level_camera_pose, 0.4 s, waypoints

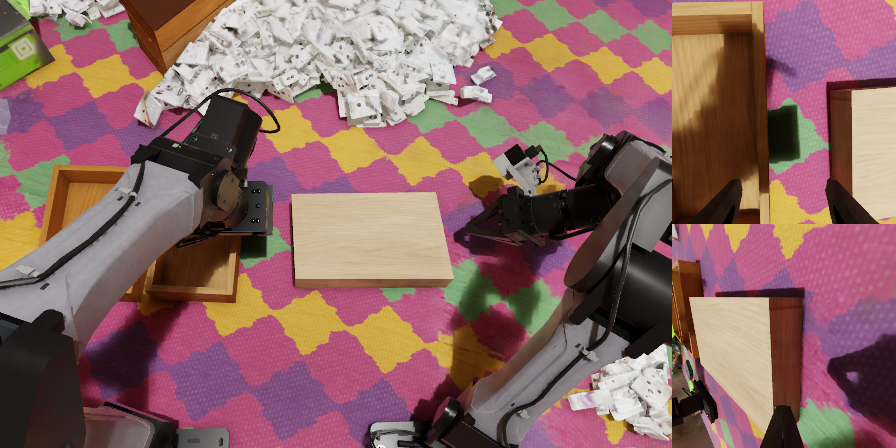R 268 646 319, -70 70 12, 71 70 7, 0. L -89 620 309, 10 95 30, 99 -10 0, 62. Camera 716, 7 90 44, 100 -8 0
R567661330430570512571570507000 L478655327510595530599490500062

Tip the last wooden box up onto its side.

L488652326535593513593465504080
